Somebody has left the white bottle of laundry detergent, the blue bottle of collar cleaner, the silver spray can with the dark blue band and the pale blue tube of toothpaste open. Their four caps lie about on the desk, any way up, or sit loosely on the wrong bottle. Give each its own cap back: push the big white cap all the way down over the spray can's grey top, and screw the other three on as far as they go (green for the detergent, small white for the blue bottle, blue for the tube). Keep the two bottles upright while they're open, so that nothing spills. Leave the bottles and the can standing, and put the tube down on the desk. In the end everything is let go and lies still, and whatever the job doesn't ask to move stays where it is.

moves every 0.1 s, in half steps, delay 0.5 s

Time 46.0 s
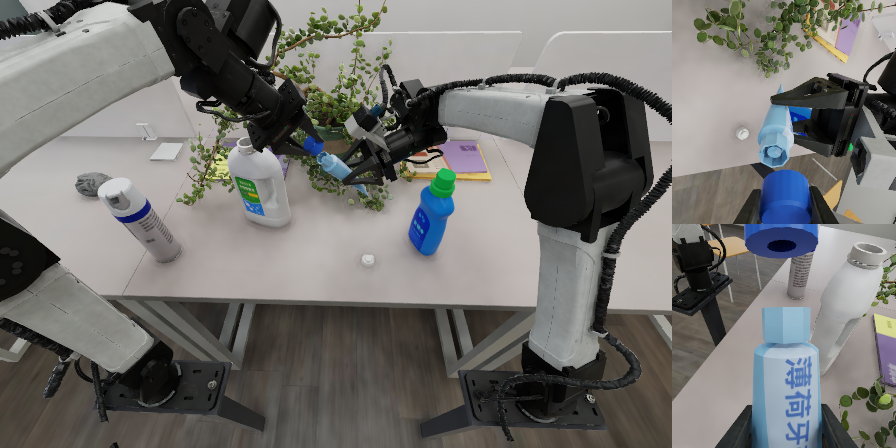C549 R503588357411539477472491596041 L493567351556578527575438524030

hold
hold
hold
hold
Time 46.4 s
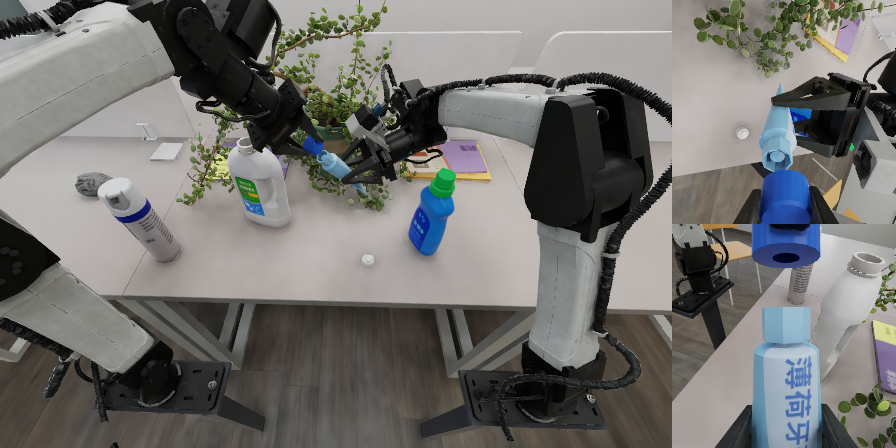C549 R502586357410536476471489595041 L493567351557578527575438524030

hold
hold
hold
hold
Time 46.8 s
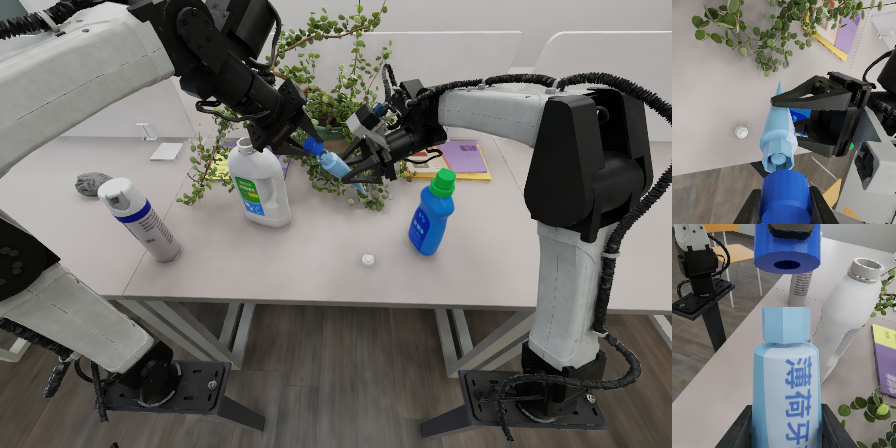C549 R502586357410535476470488595041 L493567351557578527574437523030

hold
L501504501
L500506503500500503490
L501510504
L503516506500500506490
L504520507
L507524507
L510524507
L511526509
L514532512
L514536515
L514536512
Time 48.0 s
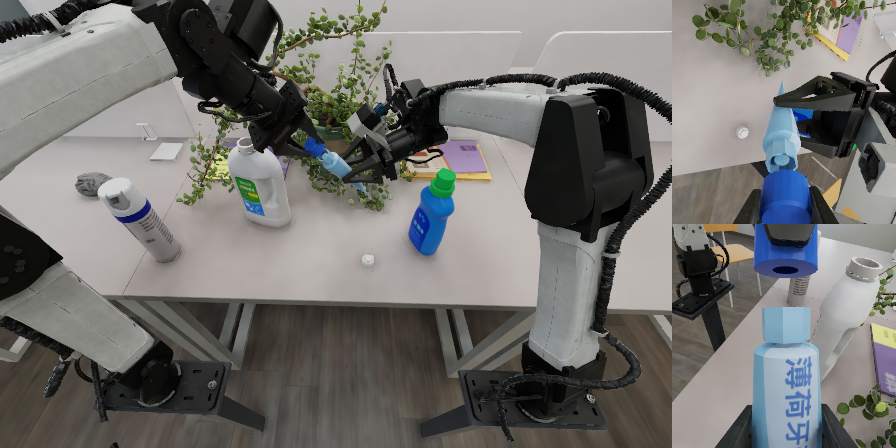C549 R503586357410535476470488595041 L494568351557578526575438524030

L514536512500498506490
L515534510
L515534510
L514530509
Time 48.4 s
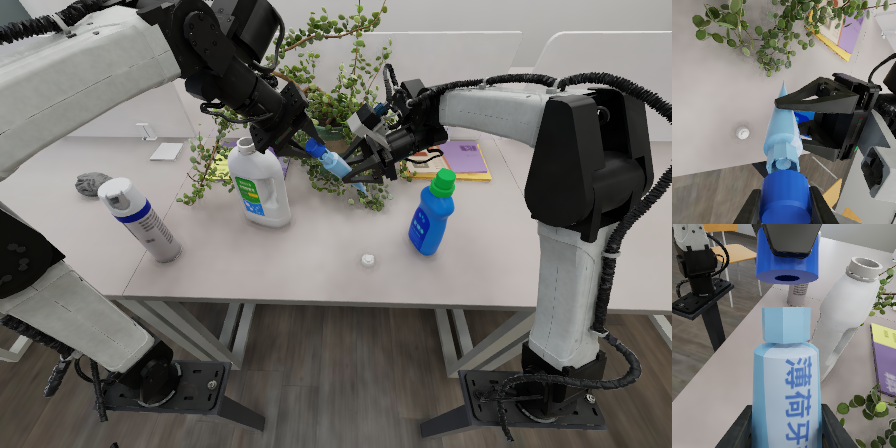C549 R503586357410535476470488595041 L494569352556578526575438524030

L512530507
L511530506
L508528506
L505528506500498506490
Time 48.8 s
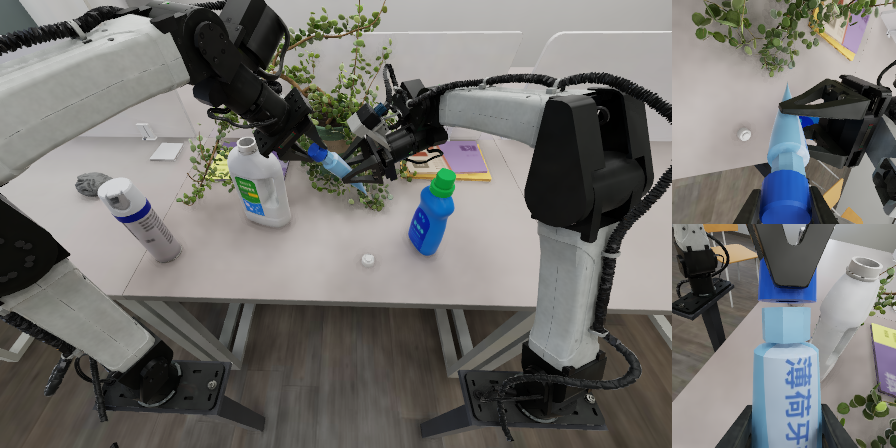C549 R503586357410535476470489595041 L495571352556579525575439525030

L505526506500498506490
L505526506500498506490
L505526506500498506490
L504522504
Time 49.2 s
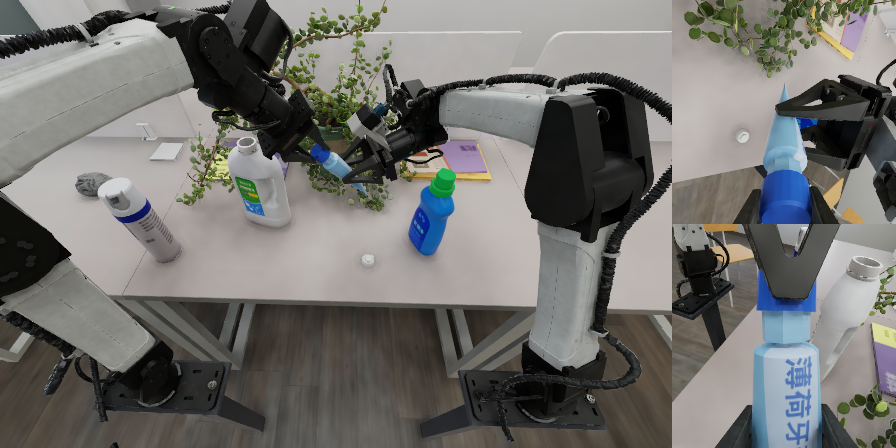C549 R503586357410535476471489595041 L496572353557579525575438524030

L500516503
L497512500
R499496499 L497510500
R499494499 L497508500
R497492497 L497506500
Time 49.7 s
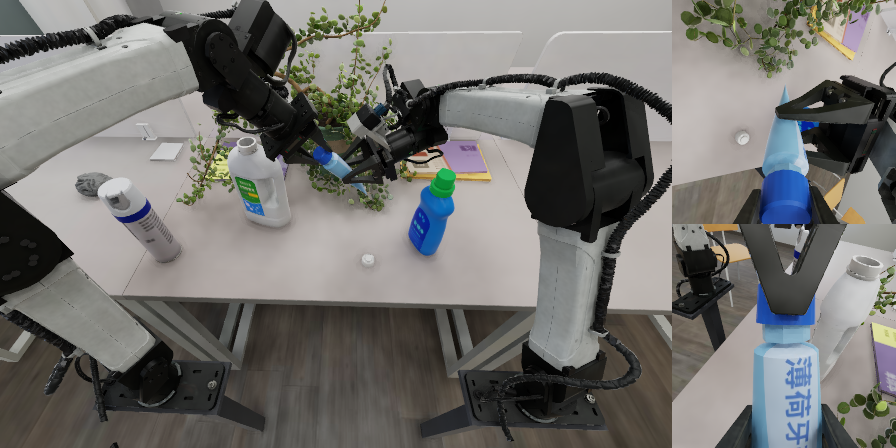C549 R503586357410536476471489595041 L497574353556579525576439523030

R497492497 L497506500
R497492497 L497506500
R497492497 L497506500
R497494497 L497506500
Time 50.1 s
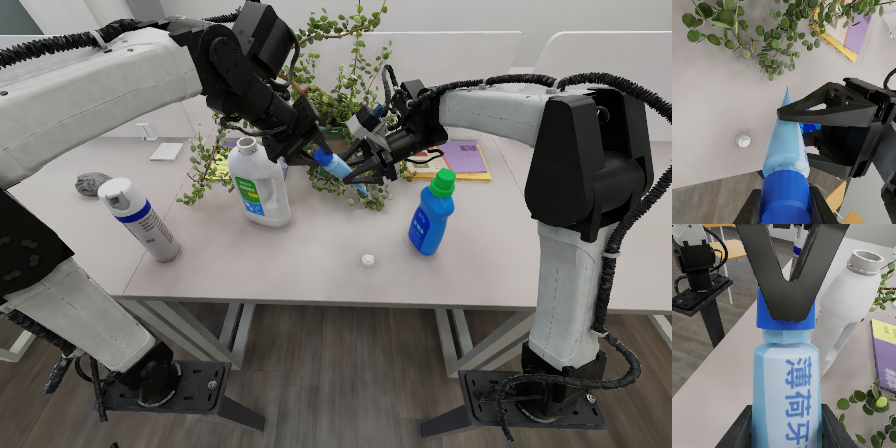C549 R503587357410537477471489595041 L497575353555579526576439523030

R497494497 L497506500
R497494497 L497506500
R497492497 L499504499
R497492497 L499504499
R497492497 L499504499
R497492497 L499504499
R499492499 L499504499
R499492499 L500506500504506504507
R499494499 L503506503511514506500
R499492499 L503508503525534512500
R499492499 L504510502538554520500
R499492499 L504514502554578529500
R499492499 L504516502564594536500
R499492499 L503516500574610541500
R499492499 L501516499581620545500
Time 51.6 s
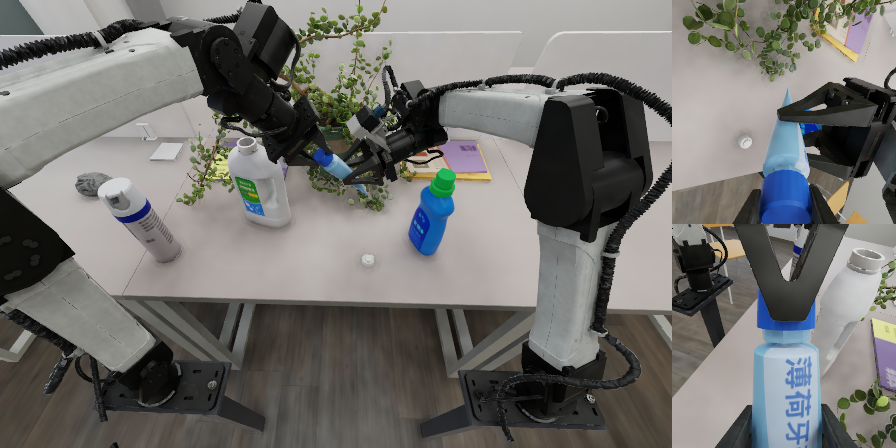C549 R503587357410537477471489595041 L497575354555580526577440521030

R499492499 L503514497585626547500
R499490499 L502514496588628547500
R499490499 L502512496585624547500
R499492499 L502512496582620544500
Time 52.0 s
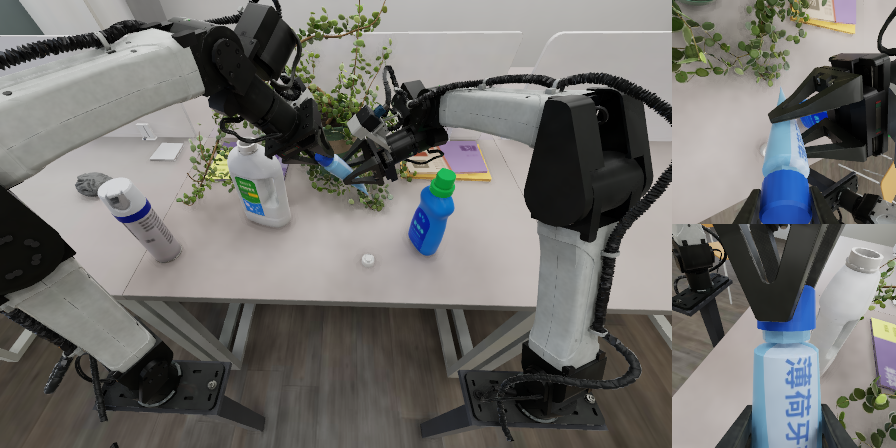C549 R503588358410537477471489595041 L497575354555579527584449480030

R499492499 L500512494572608539500
R499492499 L500512494564598536500
R499496499 L497514494546572528500
L496514493530552521500
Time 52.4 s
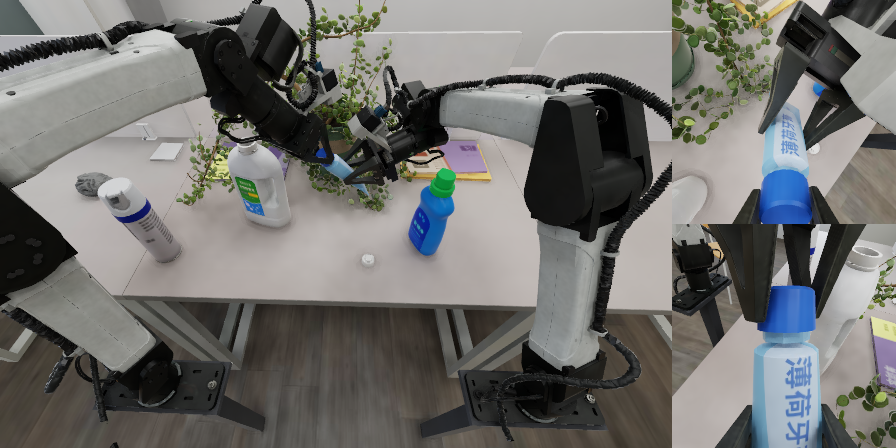C549 R504588358410537477472489595041 L497575354555579528561485422030

L496514493515532513526
L495514494508518509526
R501508504504502493490 L497506491503512503515
R504516510507504488490 L503480492506510495500
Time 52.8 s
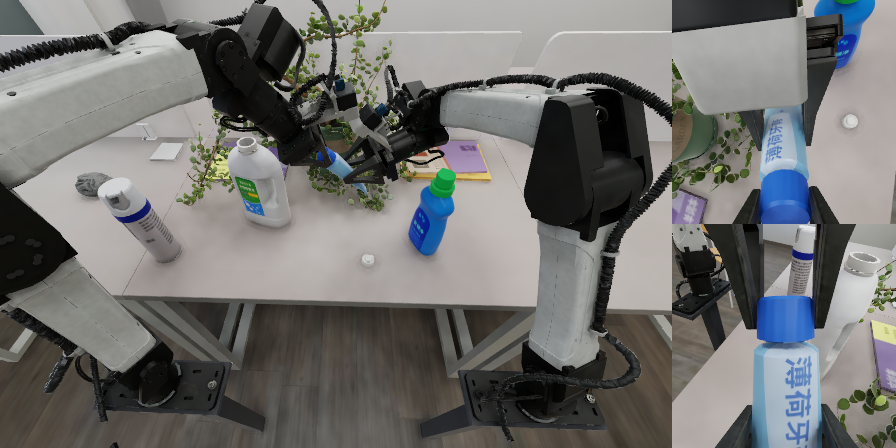C549 R503587358409535476471490595041 L498575354555578529515524404030

R504518510507504488490 L507466493507510490500
R504518510506504486490 L509464492506510489500
R504520507506504486490 L510464493499498484500
R504518507506504489490 L512464492492486480500
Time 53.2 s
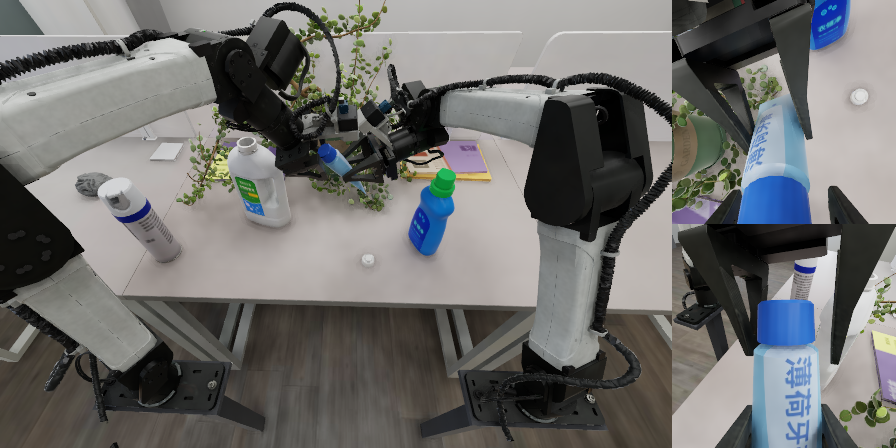C549 R503584356408530474470490595041 L497581355550582527499532405055

R504516504503502492490 L510460493474456472500
R501510501503502494490 L509458495457430463500
R501506499 L507454496439402453500
L504452496428384447500
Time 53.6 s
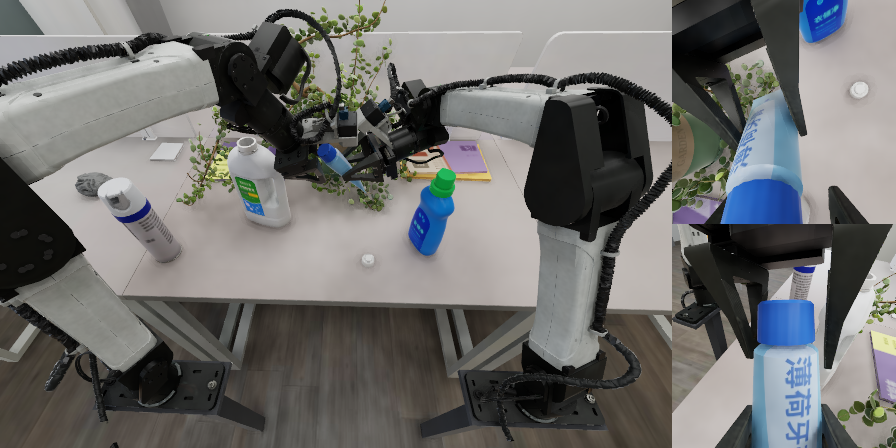C549 R503584357408531475470489595041 L496582355550583526496532405055

L507450496420374444500
L506450497417368441500
L504450499420374444500
R500504497 L504450499425380447500
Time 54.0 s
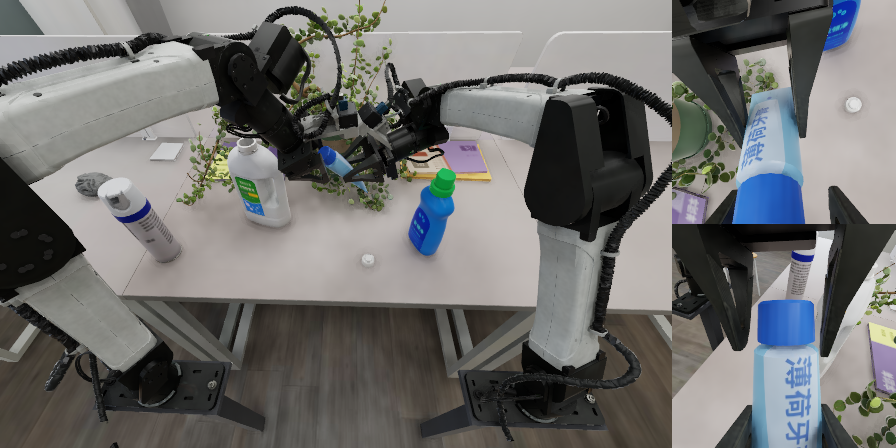C549 R503586358409536477471488595041 L497582354550583526518519404055

R499504499 L503452500445408456500
R500504500 L501452501463432466500
R500504497 L500452506482456475500
R500504497 L497452508495472483500
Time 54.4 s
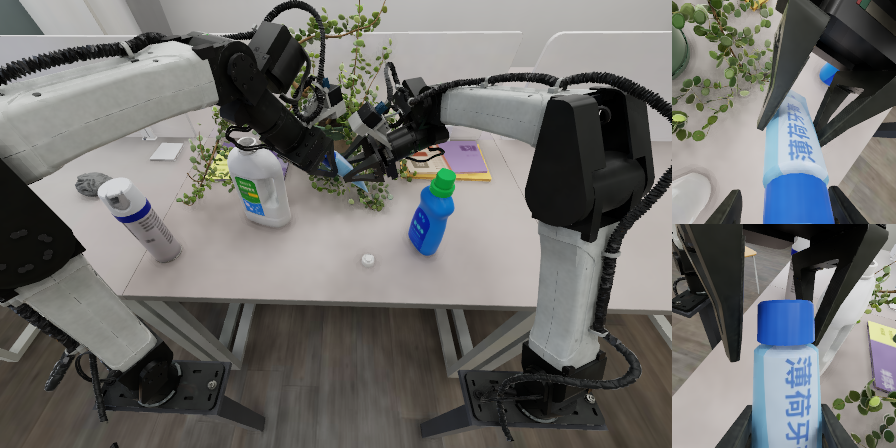C549 R503586358410536477471488595041 L497581354550583525570478432055

L497452508503482486500
L497454508506488489500
L497454508509490489500
L497454508510492490500
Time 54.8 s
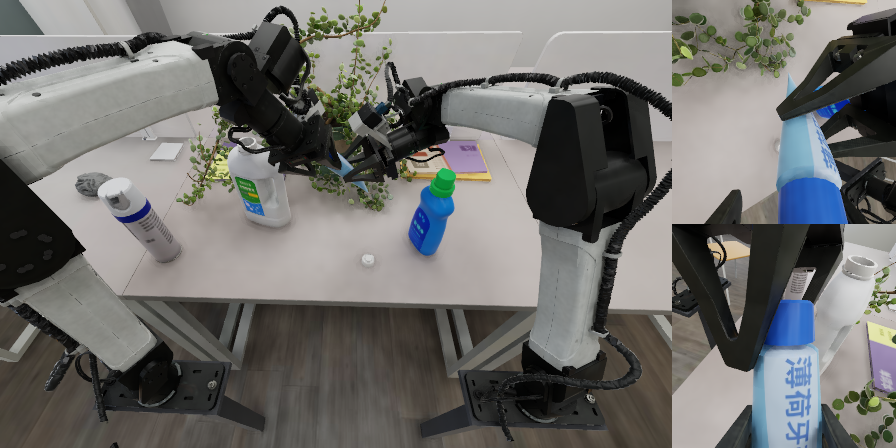C549 R503586358410536478471487595041 L498581352552583522585453476055

L498458510510494490500
L500468511509496495500
L501484513506498497500
L503496509
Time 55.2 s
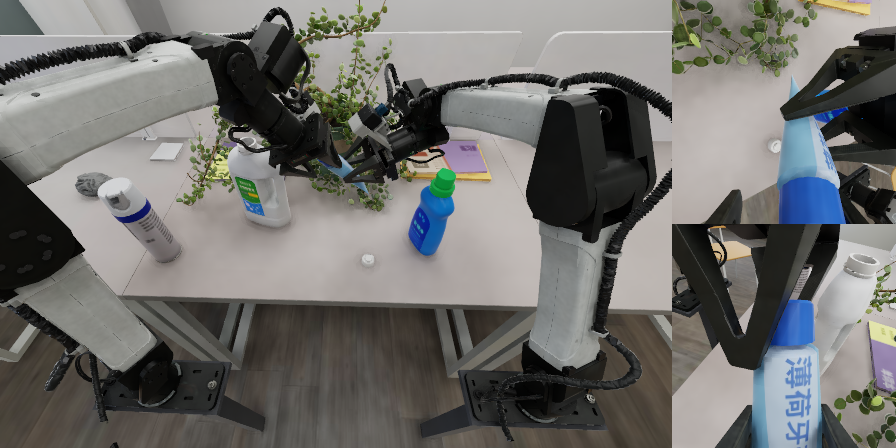C549 R503586358410536478471488595041 L498581352552582522585450485055

L501504507
L503504506
L501504504
L501504504
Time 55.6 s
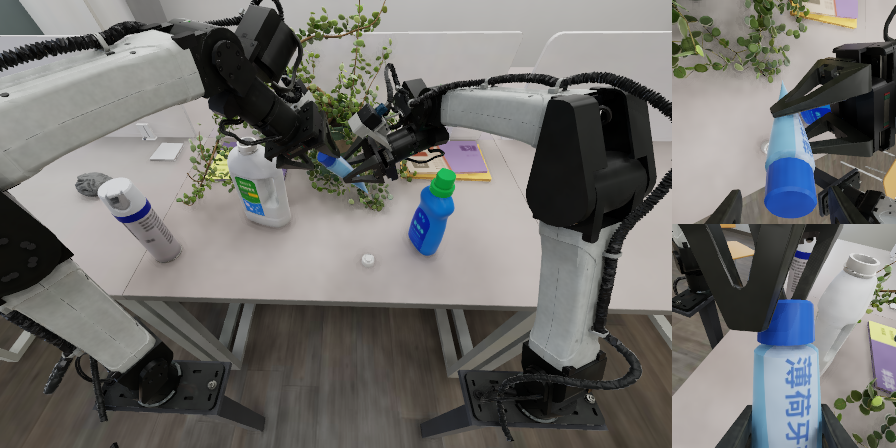C549 R503586358410536477471488595041 L497575353555580526584447486055

L503506503
L501506501
L501506501
L501506501
L501506501
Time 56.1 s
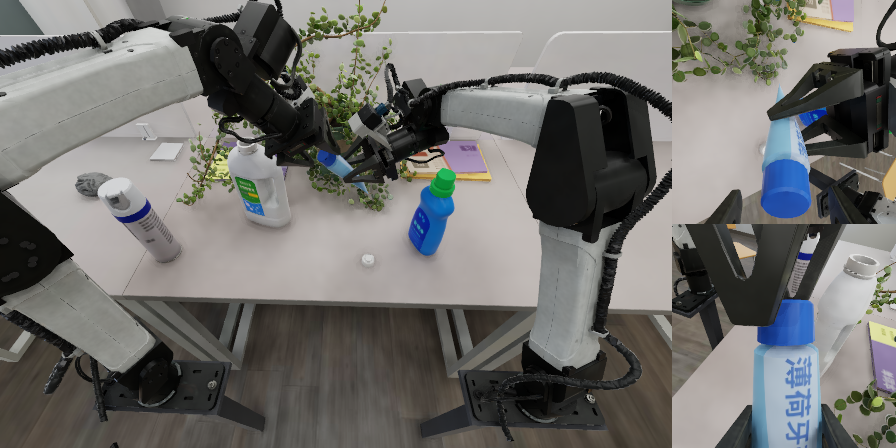C549 R503586358409536477471488595041 L498574353555579527583447485055

L501506501
L501506504
L503508509
L503506509499500501495
L501506507500500500495
L501502504500500500494
L500502503500500500494
L500504503500500500494
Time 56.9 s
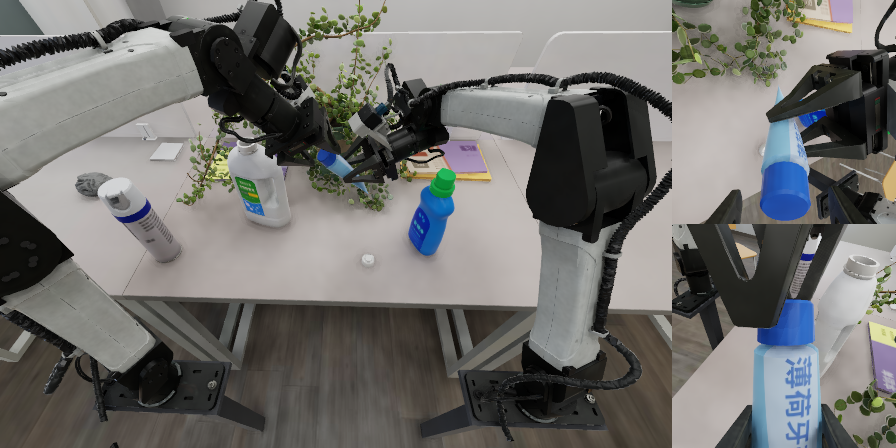C549 R503586358409536477471488595041 L498574353555579527583447485055

L500504503500500500494
L500504500500500500494
L500504500499500501494
L500506500499500501494
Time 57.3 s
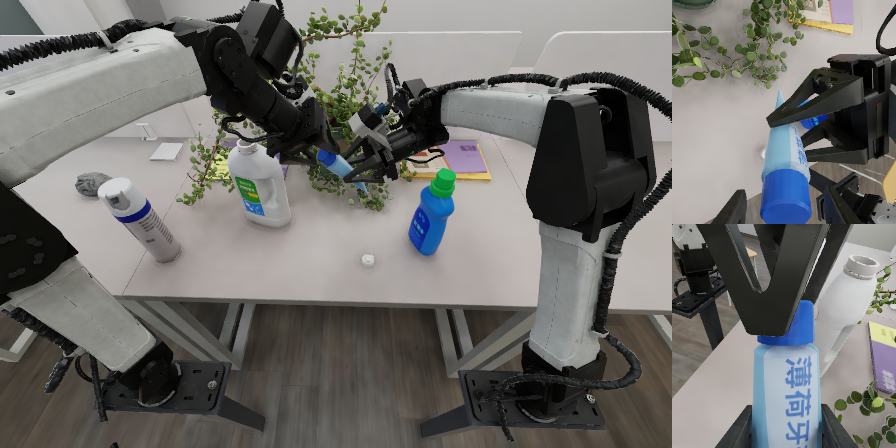C549 R503586358409536477471488595041 L498575354555579527583447485048

L499504499499502501494
L500504497499502501494
L499502499499500501494
L499502499499500501494
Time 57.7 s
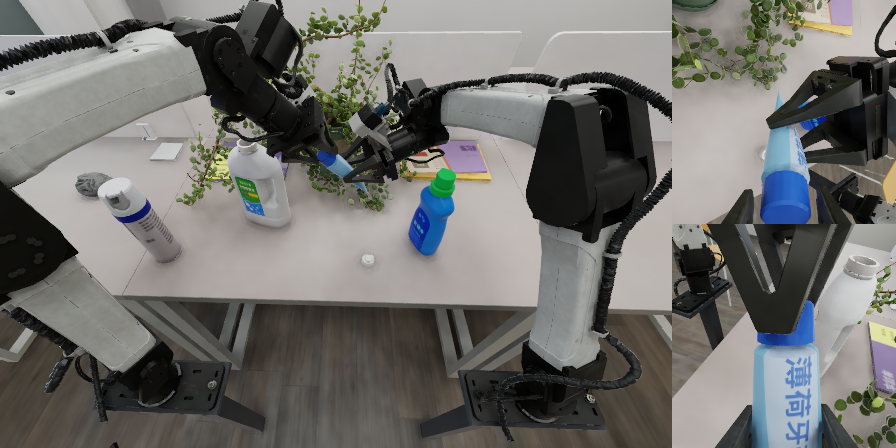C549 R503586358409536477471488595041 L498574355555579528583447485039

L499502499499500501494
L500502497499502501495
L500502497499502501495
L500508497497500503507
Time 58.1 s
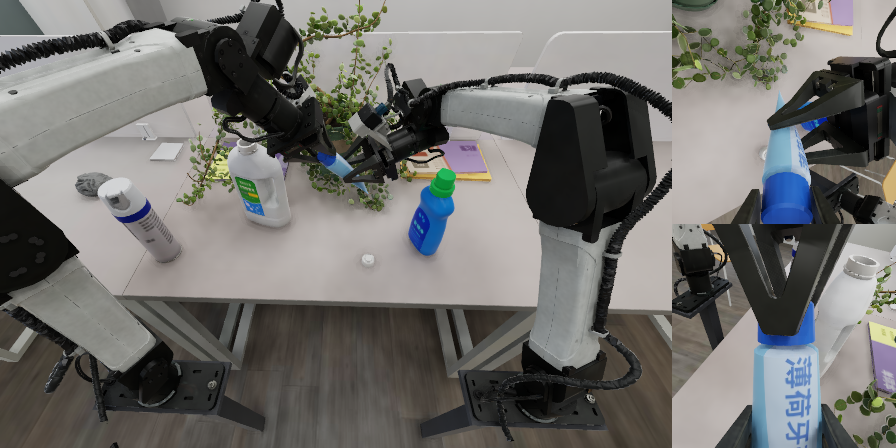C549 R503586358409536477471488595041 L498575355555579527583447485031

L500516497
L502518496503512506500
L502520496510522510500
L502522496528548521500
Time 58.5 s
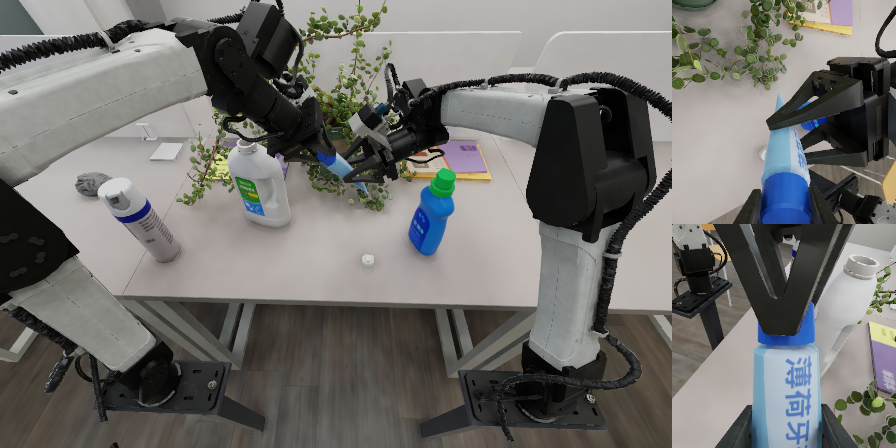C549 R503586358409536477471488595041 L498575355555579527583447485030

L502522496544570530500
L502518496564596539500
R499496499 L500516494576612544500
R499496499 L500512494586624548500
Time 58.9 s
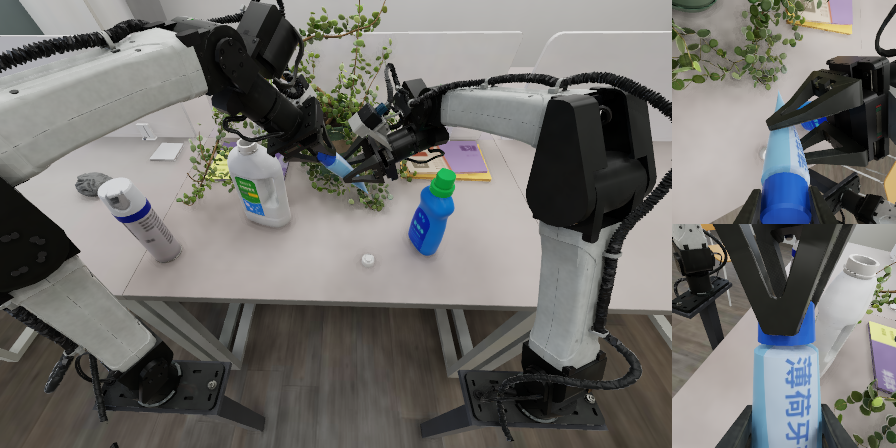C549 R503586358410536477471488595041 L498575355555579527583448483030

R499496499 L499508496590628550500
R499494499 L497506497589622548500
R499496499 L497504497585616547500
R499496499 L496506496567590536500
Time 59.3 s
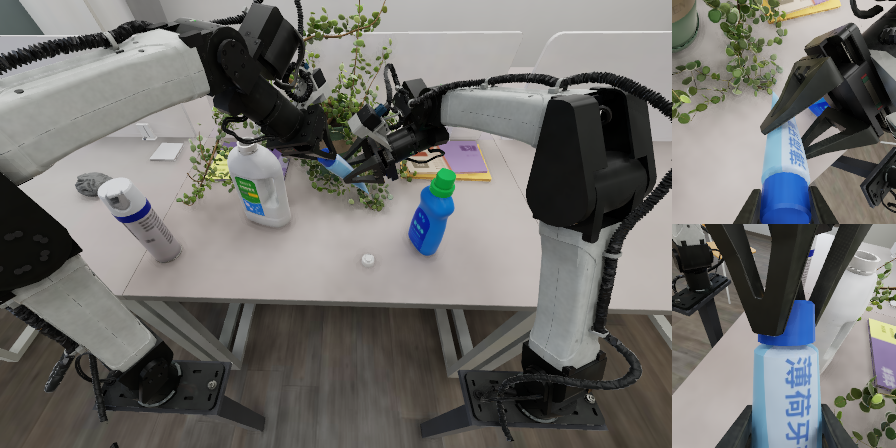C549 R504587358410537478472488595041 L499575355555579527576465445030

R497496497 L494504497551568529500
R497496497 L494504497532542519526
R497496497 L494504497521528513526
L496504496510516507515
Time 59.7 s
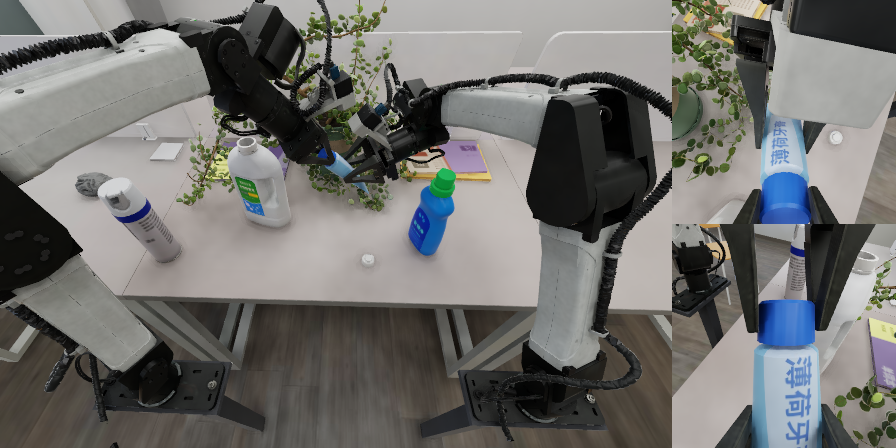C549 R504587358410537478472489595041 L499575355556578527534508406030

R501508501 L499504493504508504500
R501510504499502493490 L499504493
R501510504499502493490 L499502493
R501510504499502493490 L495494489
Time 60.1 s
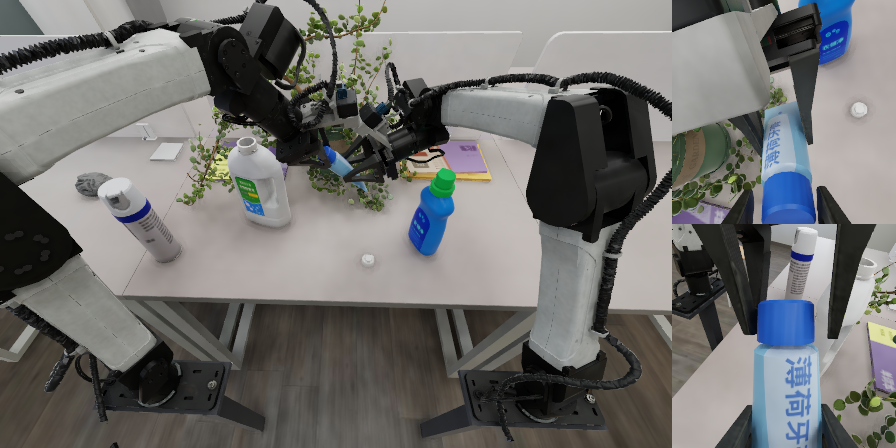C549 R503586358409534477471488595041 L498575355556578528502533406048

R501512504500502494490 L488486487
R503514503500502494490 L488486487
R503512503 L489484488
R501510501 L493482490
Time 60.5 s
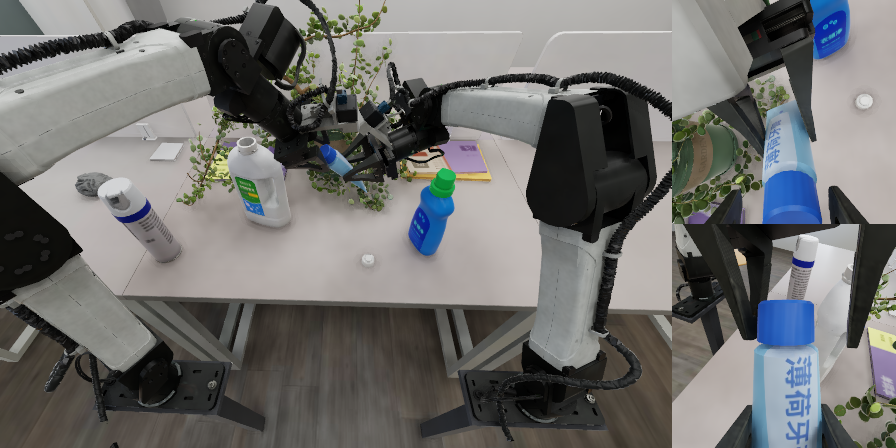C549 R503585357409533476471487595041 L498575356555578529496537407055

R501508501 L495480491
R500506500 L496480493
R500504500 L496480493
L497482494
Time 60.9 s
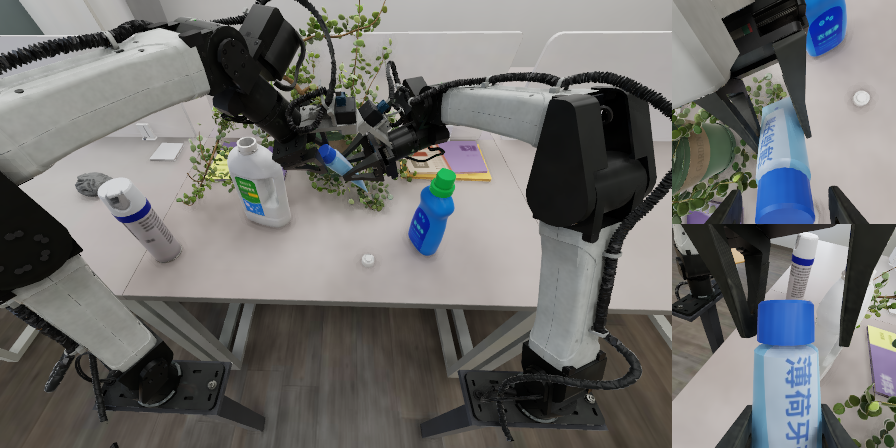C549 R503585358409535477471487595041 L497576355554579528495536407055

L499484493
L499486493
L500486494
L502490496
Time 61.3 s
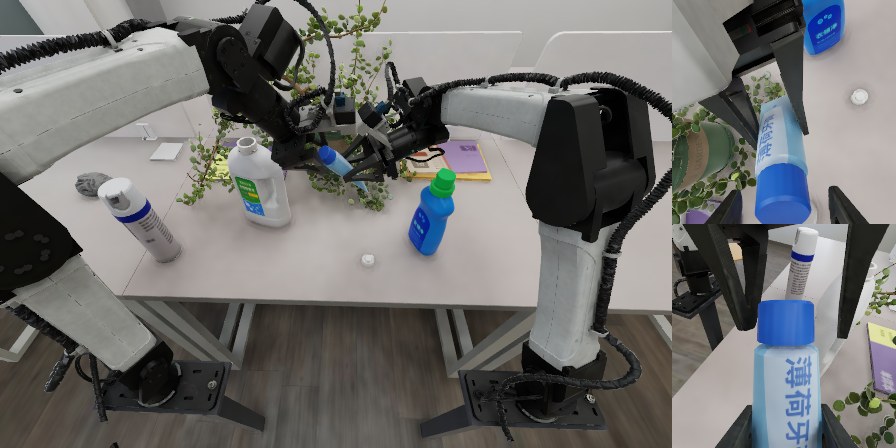C549 R503586358409536477471488595041 L497576355554580527495535407055

L503496497
L501500499
hold
hold
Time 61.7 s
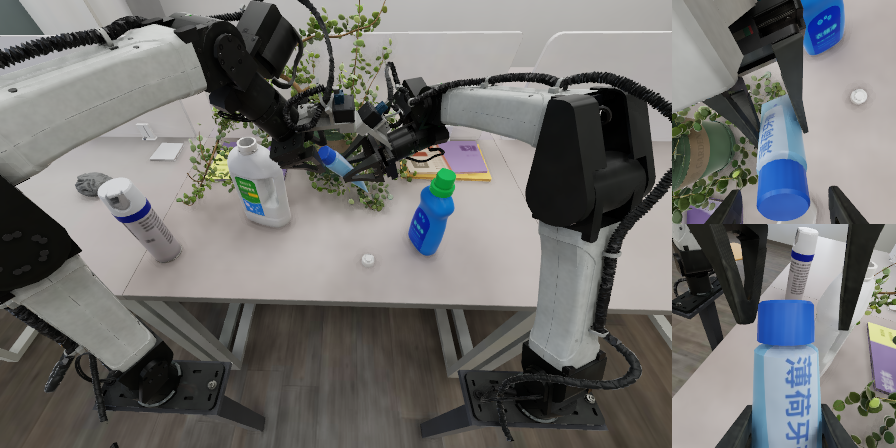C549 R503586358409536477471488595041 L496575354554580528495536407055

L496498496
L490496490497500503500
R503506500 L478488479491502505500
R506510500 L468480469488502508500
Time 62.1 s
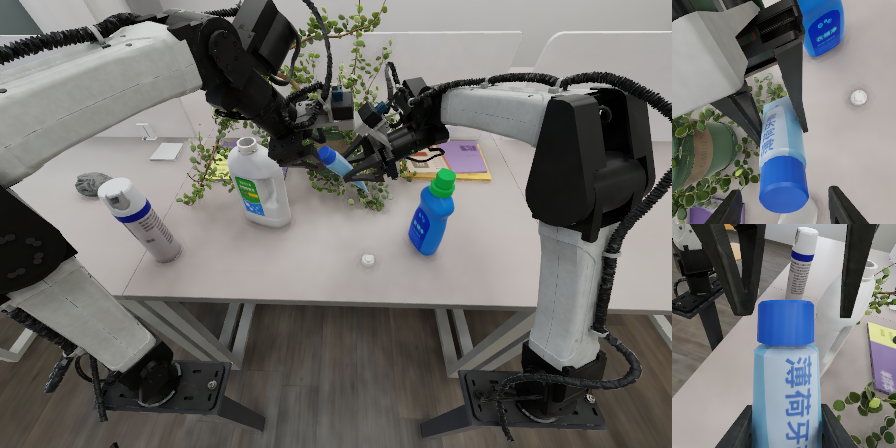C549 R503586358409536477471488595041 L496574354555579528495536407055

R517508501495502494490 L470464479497502503500
R528504501489506488490 L473458489504500496500
R547480497477518472490 L483472494506500497500
R560454496467528459490 L492484497
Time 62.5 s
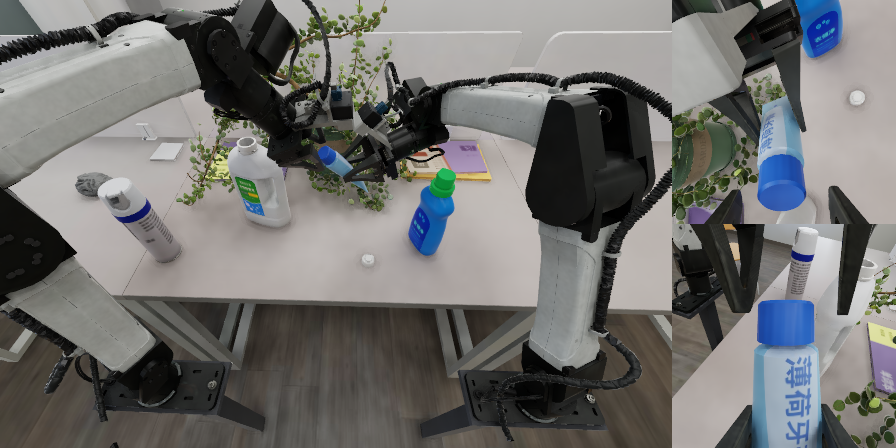C549 R503586358409536477471488595041 L496573353554579527495535407055

R576420502469542449490
R588392500475550444490 L501506499
R600378508492556445490 L501506499
R610370518510560447490 L501506499
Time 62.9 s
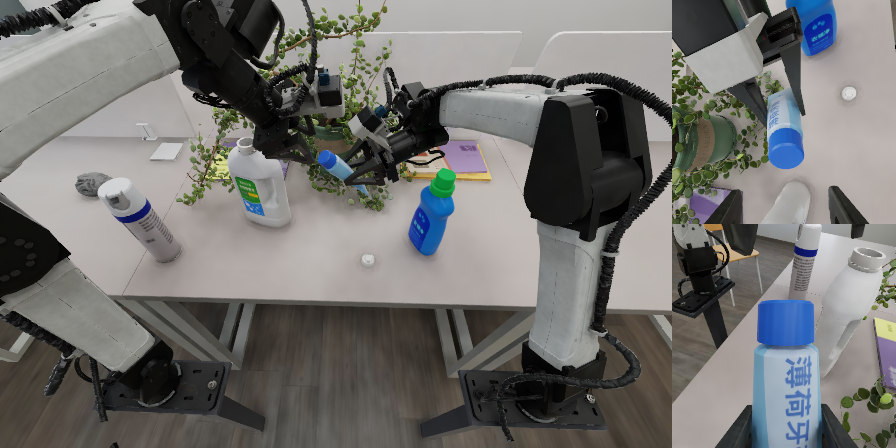C549 R504588357411538476471493595041 L492567352555579528497535406055

R623380532526566448490 L501506499
R633394545533570450490 L503504500
R634418555533572456490 L503504500
R629430565532574461490 L501504501
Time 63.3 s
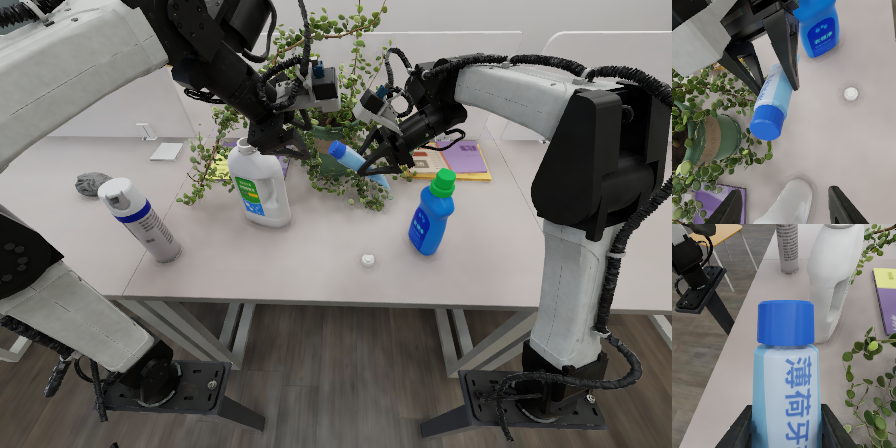C549 R513582359418555484488511599041 L491565351555578529498536407055

R615462570525570474490 L501504501
R603482581523568484490 L501504501
R596518580516564491490 L501504501
R594546579510564493490 L500504503
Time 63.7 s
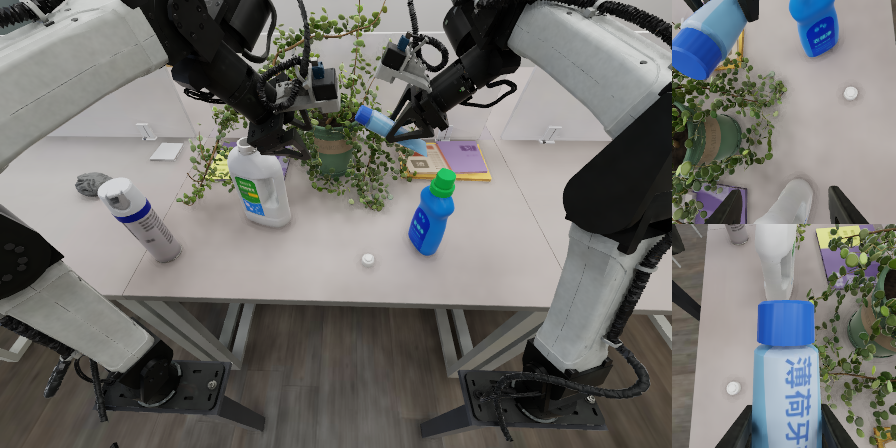C549 R528568365433573511518501598041 L491565351555578529497536407055

R594562574506564495490 L500504503
R594566571507564493490 L501504501
R597572563509564495490
R599580556507564493490 L501504501
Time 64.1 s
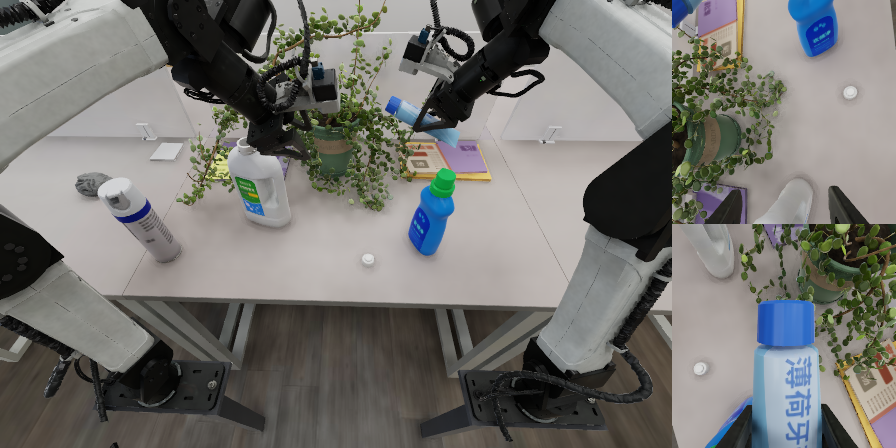C549 R543570373450581530545495589041 L491565351555578529497536407055

R602586542506564492490 L500504503
R603584537507564490490 L500504503
R600586527509560489490 L500504503
R596586520509556489490
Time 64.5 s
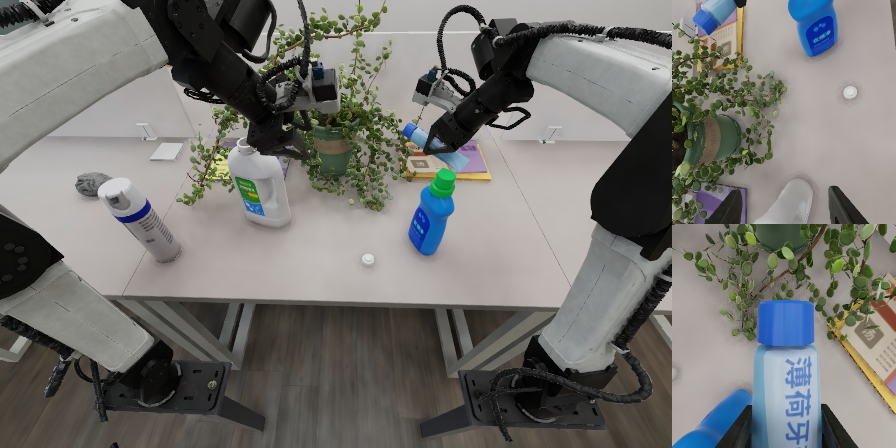C549 R554589378462587532567502574041 L491565351555578529497536407055

R580576518509546489490
R566566521510536490490
R550548524513526491490
R539536524513518491490
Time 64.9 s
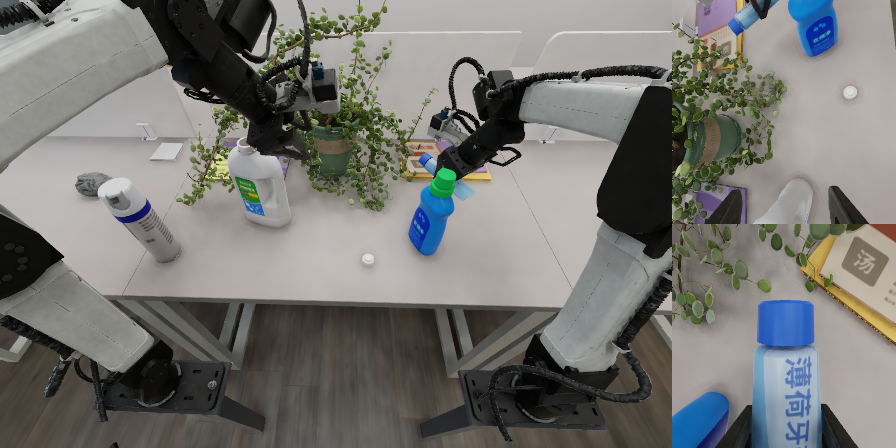C549 R567610377473591532584506553041 L491565351555578529497536407055

R533522521510512490490
R529514517507510490490
R529504517507510490490
R531498518507510490490
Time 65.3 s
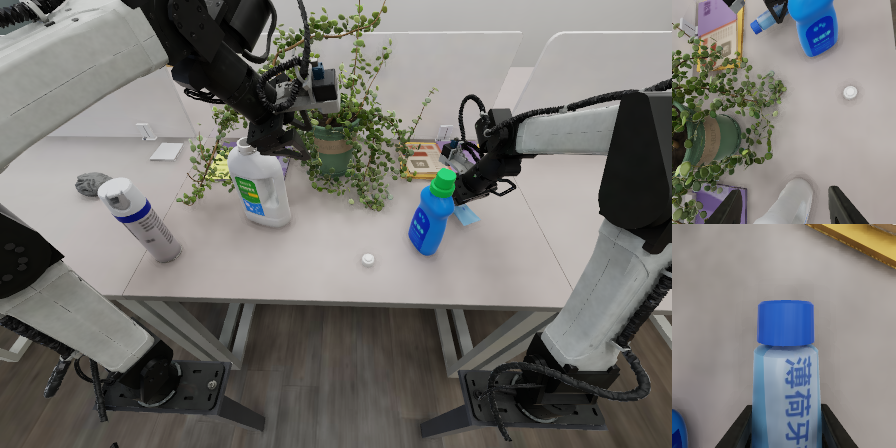C549 R575626373481593530593507537041 L491565351555579528497536407055

R531496518507510490490
R531496518507510490490
R531496518507510490490
R531496518507510490490
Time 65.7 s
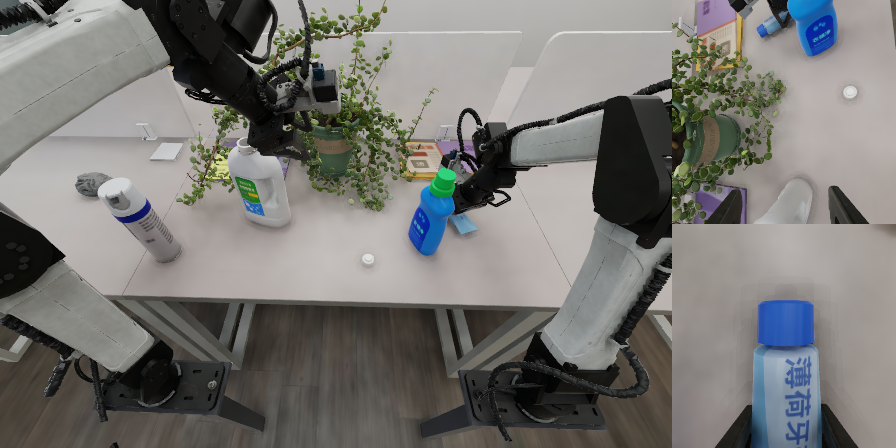C549 R575631372482594529593507535041 L491566351555579528496536407055

R526496516506508492490
R519496512506506495490
R510496507
R501496504
hold
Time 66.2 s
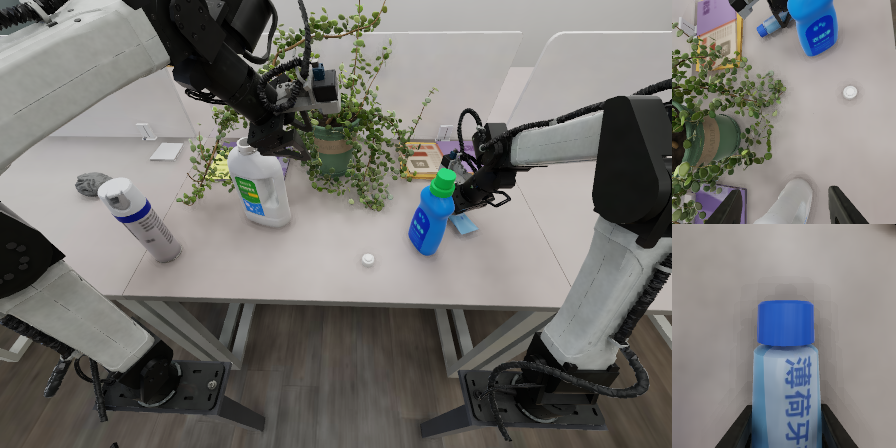C549 R576632373482594530594507534041 L491566351555579528496536407055

hold
hold
hold
hold
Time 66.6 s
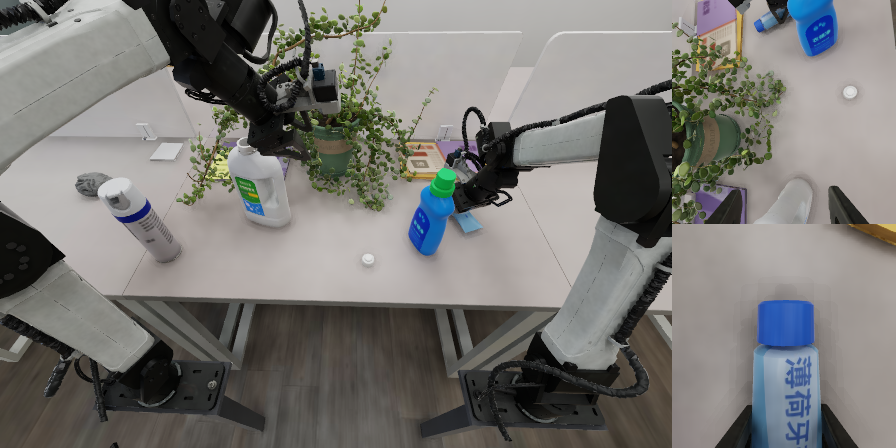C549 R579631374487594533595502531041 L491566351555579528496536407055

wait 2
R497498500
R497498500
R496496501500500500531 L508500503499498499521
R497496500500500500531 L515502508496494496521
R497492497499500501527 L540504517492484491511
R500488492496500501500 L566502523491476487500
R501476483493498501500 L587498523489472483500
R499466476490498501500 L594490524491470478500
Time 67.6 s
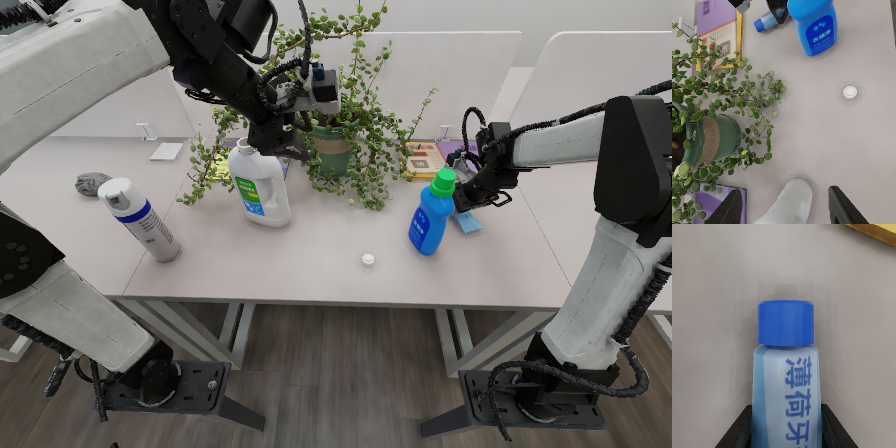C549 R580632374487594533595502531042 L491566351555579528496536407060

R500454470489498500500 L593486526492468477500
R502438473490498501500 L593486523491468476500
R504426475492498500500 L596488517489470477500
R505426473492498500500 L597488513489470477500
